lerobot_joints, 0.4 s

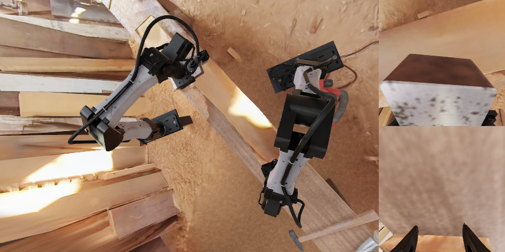R joints 146 115 77 -54 0 -37, -290 -116 16, 4 -3 -100, -6 100 -3, 54. L joints -59 95 68 -66 0 24, 148 73 90, -1 4 -100, -99 -13 0, 62. Camera -65 -190 898, 3 38 -93, -35 -86 -36
{"right_j1.pos": 146.0, "right_j2.pos": 115.5, "right_j3.pos": 76.6, "right_j4.pos": -54.3, "right_j5.pos": 0.5, "right_j6.pos": -36.9, "right_grip.pos": 59, "left_j1.pos": -58.6, "left_j2.pos": 95.3, "left_j3.pos": 68.4, "left_j4.pos": -65.9, "left_j5.pos": -0.3, "left_j6.pos": 24.4, "left_grip.pos": 67}

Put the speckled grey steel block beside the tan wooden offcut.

{"right_j1.pos": 142.8, "right_j2.pos": 112.5, "right_j3.pos": 72.6, "right_j4.pos": -53.3, "right_j5.pos": 1.7, "right_j6.pos": -39.6, "right_grip.pos": 60, "left_j1.pos": -48.4, "left_j2.pos": 95.5, "left_j3.pos": 71.3, "left_j4.pos": -65.5, "left_j5.pos": 0.2, "left_j6.pos": 29.9, "left_grip.pos": 22}
